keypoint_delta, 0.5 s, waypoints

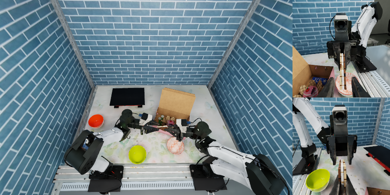R 123 655 316, -99 -3 16, 16 -1 99, 9. L 71 650 325, 99 0 -16, -16 1 -99, 30. Camera 889, 1 77 64, 100 -1 0

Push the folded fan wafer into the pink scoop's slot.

R502498496503511519502512502 L447500507507510519499509511
